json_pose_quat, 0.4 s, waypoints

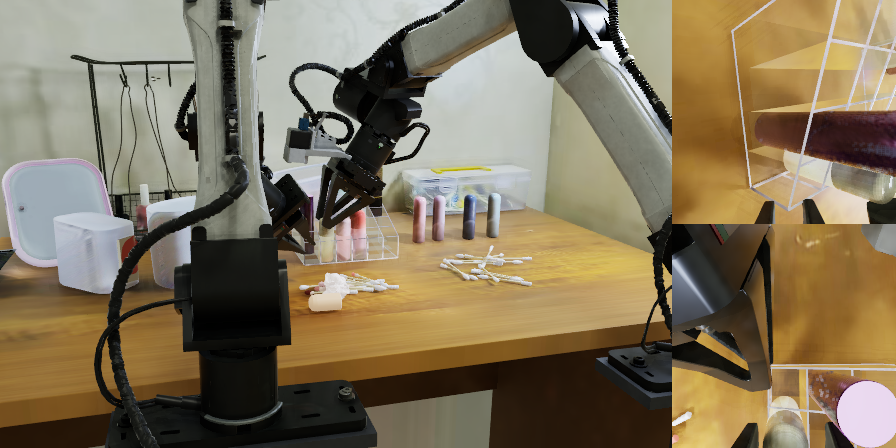R 418 68 69, 3 55 -84, 100 2 5, 33. L 396 106 38, 40 -61 -68, -7 -76 65, 14. Camera -484 261 292, 94 -22 -25, -22 -97 0
{"right": {"position": [0.418, 0.068, 0.069], "rotation": [0.187, -0.665, -0.690, -0.215], "gripper": 0.033}, "left": {"position": [0.396, 0.106, 0.038], "rotation": [0.343, 0.916, 0.040, 0.203], "gripper": 0.014}}

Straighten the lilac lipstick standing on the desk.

{"right": {"position": [0.415, 0.067, 0.069], "rotation": [0.191, -0.674, -0.686, -0.196]}, "left": {"position": [0.397, 0.106, 0.038], "rotation": [0.345, 0.916, 0.040, 0.200]}}
